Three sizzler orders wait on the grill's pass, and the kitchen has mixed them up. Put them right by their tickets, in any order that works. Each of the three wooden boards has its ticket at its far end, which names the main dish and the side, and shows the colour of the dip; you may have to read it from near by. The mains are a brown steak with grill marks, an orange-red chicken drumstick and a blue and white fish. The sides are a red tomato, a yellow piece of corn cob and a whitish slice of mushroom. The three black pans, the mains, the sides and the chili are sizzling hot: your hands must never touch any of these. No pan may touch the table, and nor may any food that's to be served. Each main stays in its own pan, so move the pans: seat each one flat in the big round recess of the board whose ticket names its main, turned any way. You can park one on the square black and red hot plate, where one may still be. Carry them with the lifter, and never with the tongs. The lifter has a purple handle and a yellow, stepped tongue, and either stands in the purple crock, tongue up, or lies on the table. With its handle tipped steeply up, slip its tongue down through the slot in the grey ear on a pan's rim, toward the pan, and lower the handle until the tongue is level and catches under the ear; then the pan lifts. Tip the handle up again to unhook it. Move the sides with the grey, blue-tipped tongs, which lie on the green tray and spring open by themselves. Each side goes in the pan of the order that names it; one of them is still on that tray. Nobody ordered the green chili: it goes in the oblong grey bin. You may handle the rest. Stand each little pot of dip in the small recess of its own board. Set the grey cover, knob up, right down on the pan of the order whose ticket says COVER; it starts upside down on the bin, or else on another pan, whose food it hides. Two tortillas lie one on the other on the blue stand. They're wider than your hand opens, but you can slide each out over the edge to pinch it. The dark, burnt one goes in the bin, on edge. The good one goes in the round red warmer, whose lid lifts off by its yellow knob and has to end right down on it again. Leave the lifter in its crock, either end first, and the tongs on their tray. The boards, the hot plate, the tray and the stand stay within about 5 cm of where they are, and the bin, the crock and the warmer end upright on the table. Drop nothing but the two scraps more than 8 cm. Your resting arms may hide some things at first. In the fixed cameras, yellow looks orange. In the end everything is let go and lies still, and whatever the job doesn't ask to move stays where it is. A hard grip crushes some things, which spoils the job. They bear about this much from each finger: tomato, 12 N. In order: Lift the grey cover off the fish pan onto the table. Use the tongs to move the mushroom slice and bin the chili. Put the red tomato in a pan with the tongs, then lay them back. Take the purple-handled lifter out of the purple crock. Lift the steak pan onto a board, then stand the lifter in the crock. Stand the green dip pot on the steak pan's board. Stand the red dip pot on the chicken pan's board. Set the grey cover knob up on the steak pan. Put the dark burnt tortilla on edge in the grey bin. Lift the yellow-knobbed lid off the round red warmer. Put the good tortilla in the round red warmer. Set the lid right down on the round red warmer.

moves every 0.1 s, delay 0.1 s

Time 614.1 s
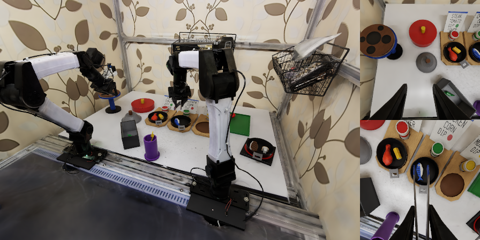C532 R503595438500595531600498507026 L411587458521582553593500464051

R568498472507548500500
R569498471507548499500
R569499468506548498500
R569499466506548498500
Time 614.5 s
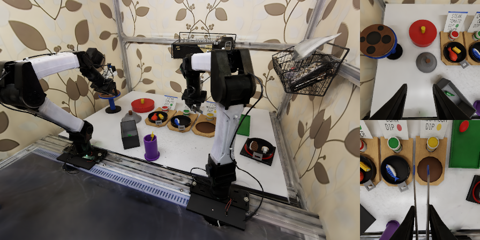C532 R523595429515594531592498461026 L411587458521582553593500464051

R569501462504547498500
R570503459503547497500
R569502458503547497500
R568503457502546497500
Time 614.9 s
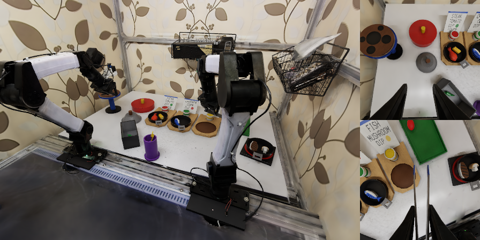C532 R544595419529593524564501423026 L411587458521582553593500464051

R567504456501545497500
R566506455500545497500
R560510457498541497500
R554513459497538497500
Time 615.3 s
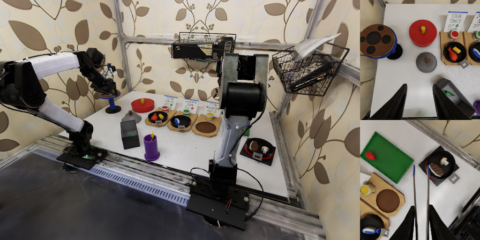C532 R565596409538592511521503402026 L411587458521582553593500465051

R539518468496528497500
R528523474496521498500
R515526483496512498500
R509525490497506498500
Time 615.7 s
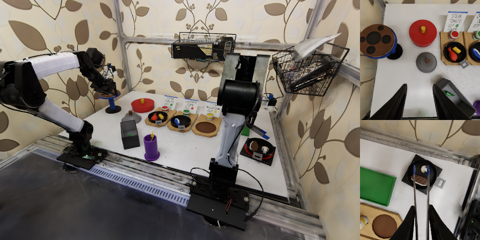C532 R577600400539592497491501400026 L411587458521582553593500465051

R506520494498503497500
R507516495498502497500
R507510494498502497500
R506507494497502497500
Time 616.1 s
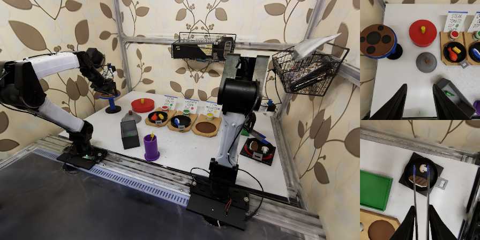C532 R577605400539592497489502401026 L411587458521582553593500465051

R506506492497502498500
R505506491497502498500
R505505491497502498500
R504505491497501498500
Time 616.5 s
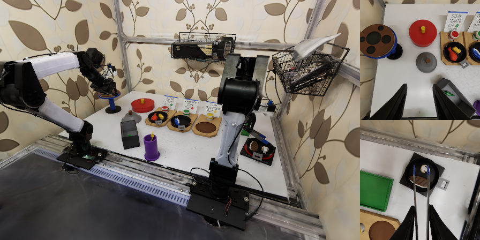C532 R578605401539592497488502401026 L411587458521582553593500465051

R504504492497501498500
R503502495
R502500498
hold
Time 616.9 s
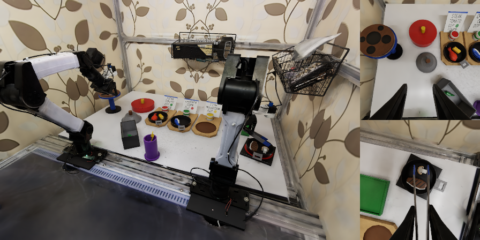C532 R579607399541591495487500401026 L411587458521582553593500465051

hold
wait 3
R499499499
R499499499501500500505
R500499498502500500505
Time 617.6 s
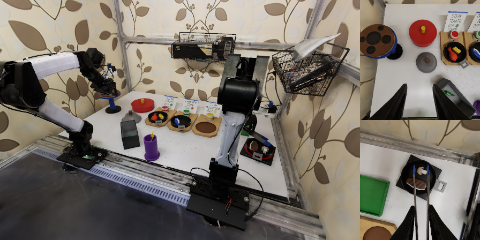C532 R579607399541591494487499401027 L411587458521582553593500465051

R500500498
R500499498
R500504500502499500500
R500509500501499500500
